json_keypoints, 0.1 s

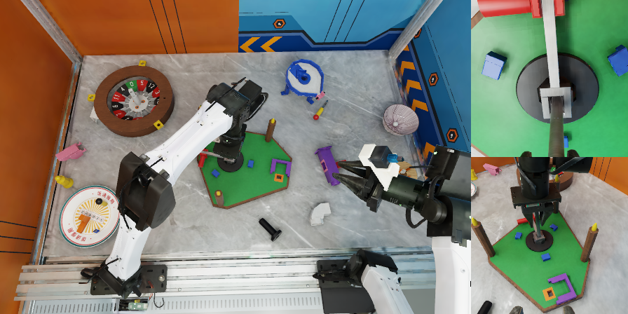R 212 -213 273, 50 76 -42, 84 -55 1, 24. L 332 24 100, -5 0 -100, 95 -32 -5, 22. Camera 33 21 837, 36 -1 -93, -3 -100 0
{"right": {"points": [152.1, -303.7, 323.8, 193.6, -200.7, 273.3, 230.5, -224.8, 273.7]}, "left": {"points": [338.3, 24.8, 219.6, 352.3, 17.7, 98.8, 312.5, 31.0, 100.7]}}

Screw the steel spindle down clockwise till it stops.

{"right": {"points": [152.0, -303.5, 324.0, 193.3, -200.3, 273.5, 230.6, -224.7, 274.0]}, "left": {"points": [335.9, 23.9, 227.7, 351.6, 17.4, 107.4, 315.1, 29.7, 108.1]}}
